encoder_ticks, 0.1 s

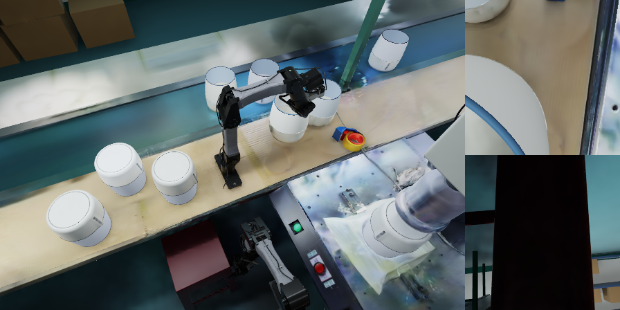R joints 91 201 107 -3 -51 87, -137 -32 301, -77 -8 -63, 3 -99 10, 48. L joints -4 88 98 -74 0 -14, 351 292 969, 43 -1 -90, 17 -98 9, 7. Camera -232 -342 1816, 21 54 -82, 93 -38 -1
3085,4339,3268,2017,1471,3042,48,2008,3054,3161,1211,2046,1884,7

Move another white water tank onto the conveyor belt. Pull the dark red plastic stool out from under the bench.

3102,4290,3187,2087,1413,3088,4,2065,3012,3107,1197,2044,1876,0
